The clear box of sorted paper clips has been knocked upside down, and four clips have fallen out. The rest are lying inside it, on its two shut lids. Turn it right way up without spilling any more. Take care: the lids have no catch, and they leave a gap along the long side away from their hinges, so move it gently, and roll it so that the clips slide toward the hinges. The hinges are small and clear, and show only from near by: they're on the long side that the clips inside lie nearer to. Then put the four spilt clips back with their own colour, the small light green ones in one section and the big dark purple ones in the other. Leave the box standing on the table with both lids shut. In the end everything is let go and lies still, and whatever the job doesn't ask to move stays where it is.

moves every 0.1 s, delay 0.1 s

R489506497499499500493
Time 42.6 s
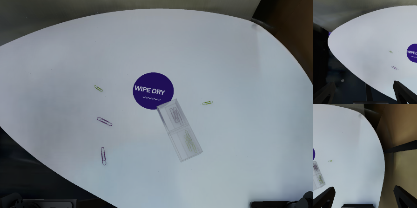C568 R593574307498590543600502502092 L417572306500588547600498502092

R477511494498498500493
R467517490497498499500
R464514488499499498500
R468511488501501498500
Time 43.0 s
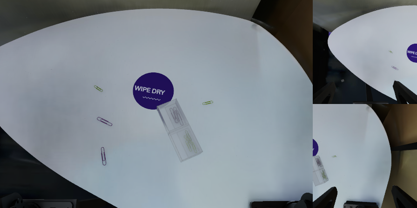C568 R582581304494593537600503509086 L417572306500588547600498502092

R470512490501503498500
R470514491500504498500
R471515492500503498500
R471515492500503498500
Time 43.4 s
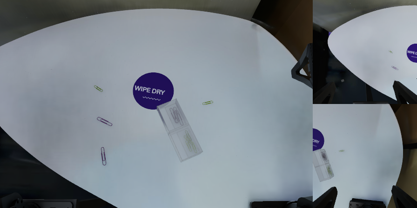C568 R569586300494594533599501514086 L417572306500588547600498502092

R471515491500504498500
R471514492500503499500
R471516492500503499500
R471518493499503498500
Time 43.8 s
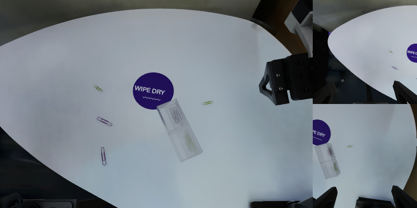C568 R558592297494595530599501517086 L417572306500588547600498502092

R470520494498503498500
R470523495497502497500
R470525495497502497500
R470524495497501497500
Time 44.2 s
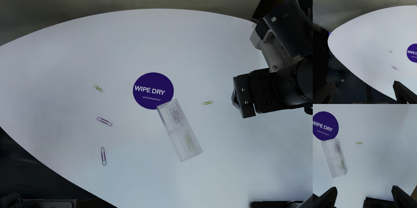C568 R546599293494597525598500521086 L417572306500588547600498502092

R470525495496501497500
R469526495496500497500
R470526494496500497500
R471528492495499497500
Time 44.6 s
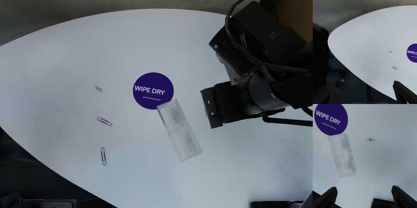C568 R535606290495598520597500525086 L417572306500588547600498502092

R471529492494498497500
R471530492493497497500
R473531491492496498500
R476528492492496499500
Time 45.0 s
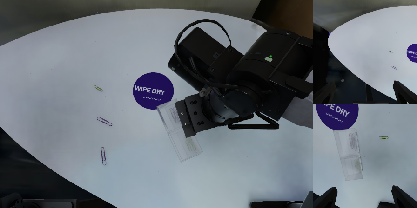C568 R526616288499599514595497530086 L417572306500588547600498502092

R479523493492496500500
R483520493493496499500
R485516494493496500500
R489508495495497500500
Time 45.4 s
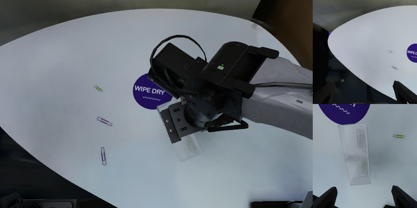C568 R521624287500600507594498533086 L417572306500588547600498502092

R492506497496496501500
R493505497496496500500
R493507497495495500500
R494509497495495499500
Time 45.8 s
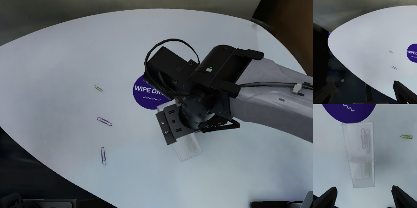C568 R519626286499600505594499534086 L417572306500588547600498502092

R494508497495494499500
R495507497495494500500
R495505498496495500500
R496503498497496500500
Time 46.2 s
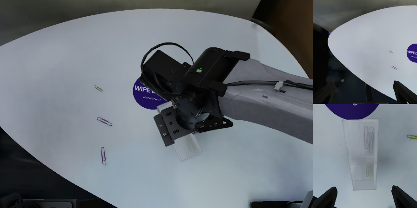C568 R518629286500600501593499537086 L417572306500588547600498502092

R497501498497497500500
R498500498497497500500
R498500498497497500500
R498500498498497499500
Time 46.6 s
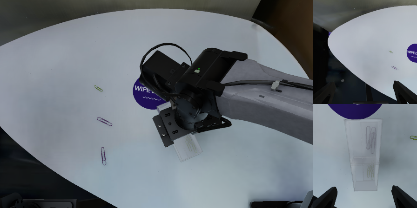C568 R517629286500600501592500538086 L417572306500588547600498502092

R499500498
R501499498
R503499497
R504499497
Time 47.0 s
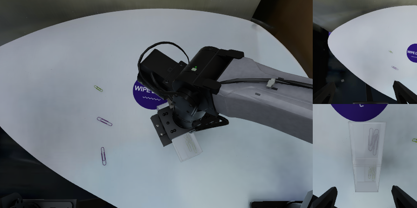C568 R516629286499600500592501540086 L417572306500588547600498502092

R504500497
R504500497
R503500498
R502500499
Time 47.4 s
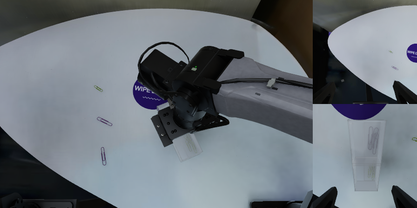C568 R517629286500600500591500540086 L417572306500588547600498502092

hold
hold
hold
hold
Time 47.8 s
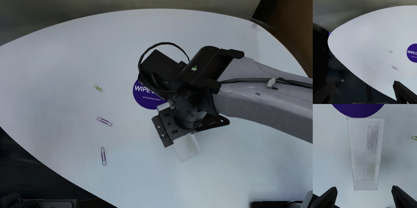C568 R517629285500600499591500540085 L417572306500588547600498502092

R501508498
R503516496
R504526495
R503533495
R498526499
R494524502502501503500
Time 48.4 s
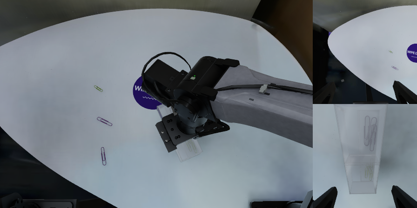C568 R520636283503600497591498541086 L417572306500588547600498502092

R494521503503501504500
R495522502502501503500
R497520501502501503500
R496517502502501503500
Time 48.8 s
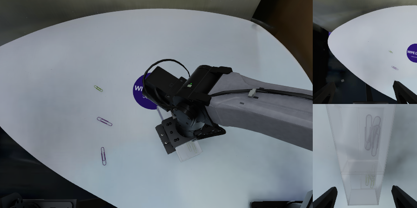C568 R519640284502600498591499541085 L417572306500588547600498502092

R497515501502501503500
R496515501501501502500
R497516501
R498516500
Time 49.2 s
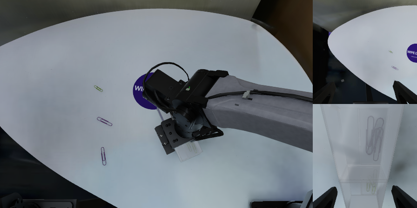C568 R519643284502600498591499541085 L417572306500588547600498502092

R498513500501501502495
R499510500501501502495
R498508500501501502492
R499508500501501502492
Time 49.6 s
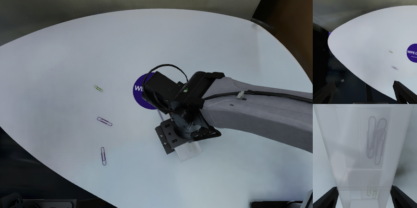C568 R519644284502600498591499541080 L417572306500588547600498502092

R500508499501501502492
R500508499501501502492
R499505499501501501492
R497501501501501502492
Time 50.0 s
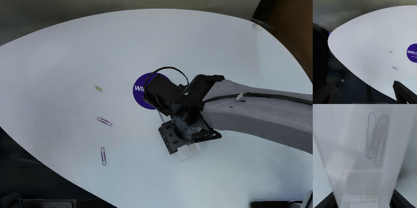C568 R519646283501600498591500541068 L417572306500588547600498502092

R497500501501501501492
R499500500500501501492
R501500499500501500492
R501500499500501500492
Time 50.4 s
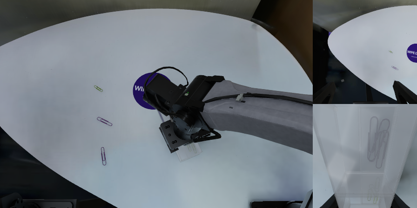C568 R518646284500600499592500540059 L417572306500588547600498502092

R501500499500501500495
R501500499500501500495
R501500499500500500506
hold
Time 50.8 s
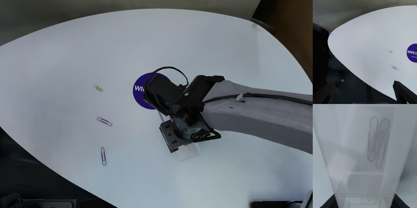C568 R518646284500600499592500540059 L417572306500588547600498502092

hold
hold
R501496499
R501492499
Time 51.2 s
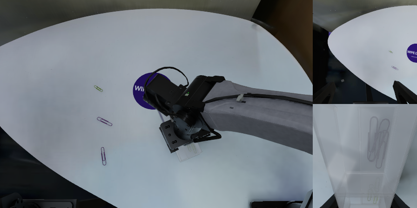C568 R518646284500600499592501540059 L417572306500588547600498502092

R500488499498501503500
R500484499497502507500
R499477500494504514500 L510508502499501495494
R497471502492505519500 L521516505498503491494
R494469506493505522500 L532524507497504485500
R490470506495503522500 L540524511498505482500
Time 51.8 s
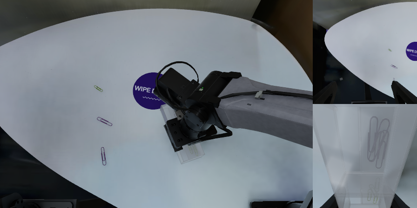C568 R520643283489599492594513533059 L419576306504590544600495502087

R489473504496501521500 L539519513500504481500
R487474506497500521500 L540518514500503479500
R487473508498500522500 L542519515500503478500
R487473509499500521500 L540517514499504479500
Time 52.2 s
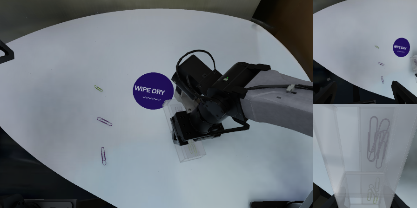C568 R519639283473595486592530525059 L430584307520590539598479498087

R486472510499500522500 L542517514499504478500
R485471511500500524500 L543518515499505477500
R486473511501500522500 L539516512499504479500
R485471512501500524500 L540516513498505477500
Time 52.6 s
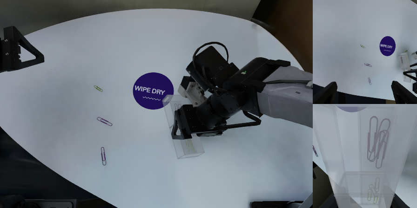C568 R518635284456588483587547517059 L442593310539586533591460496087

R483469514501501525500 L542515513499505476500
R485471514502500523500 L537512511499505479500
R484470515503501524500 L540512510498505477500
R483468516503502526500 L542511512498505475500
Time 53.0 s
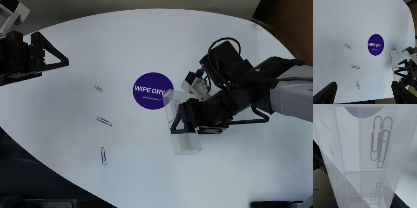C568 R516631286441579481579561511059 L451599312555579529583444495087

R485470515503501523500 L536508509498505478500
R483468518503502525500 L538509509498506476500
R481467520503503528500 L541508509498506474500
R481467521503505530500 L546511508497507471500
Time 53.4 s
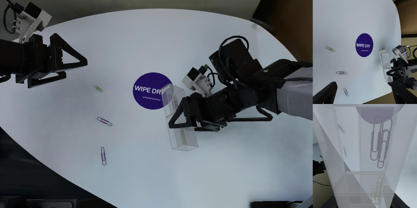C568 R513628288428567482567574505059 L461605314570568523570429495087

R480465524503505532500 L547511507496508469500
R478463527504505533500 L546506508497508468500
R478461530505505534500 L545502508497508467500
R478464531506505533500 L543499507498508467500
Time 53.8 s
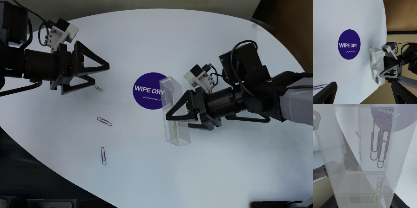C568 R509624292412546488547588497059 L474613315586549515550413499087

R480468530506504531500 L538496506498508469500
R483469526507503526500 L529490505500507475500
R485468526509502524500 L525486505502507477500
R487467525510502522500 L522485503502507479500
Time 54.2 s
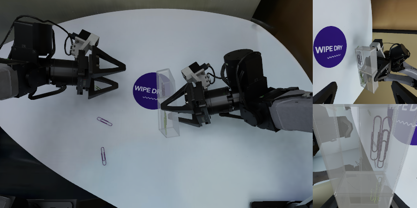C568 R505622297404527493528596491059 L483616317595529511529404502087

R489470523510502520500 L520489500501507481500
R491472520510502518500 L517490499501507484500
R493473517510501515500 L513487498503506487500
R494475515511501514500 L511486497504506488500
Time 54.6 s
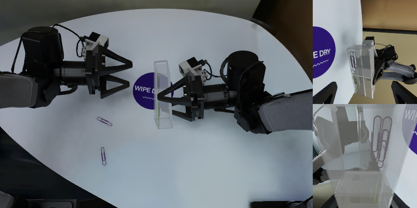C568 R502620301401515497515598489059 L488616318599515508515401505087

R494477513510500513500 L511489495503506488500
R494480513510501512500 L511493494502507489500
R495481512510501512500 L511494493501506490500
R496481511510501510500 L507491493503505492500
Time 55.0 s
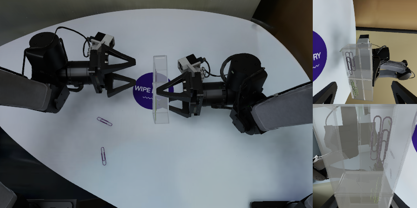C568 R501619303400508499508599489059 L490616319600507506506400506087

R497481510511501508500 L505489494504504495500
R498482509511500506500 L502491494504504497500
R498484508510500505500 L502494494503504498500
R498486508510500504500 L502497495503503499500
